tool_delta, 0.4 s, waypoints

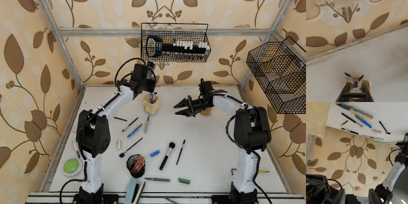R 117 685 538, -94 33 -4, 13 24 -96, 32. L -17 618 679, 33 57 75, 91 1 -41, 17. Camera 857, -1 75 66, 100 1 0

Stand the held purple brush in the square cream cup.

R500500500500500500501 L410506572499481501483
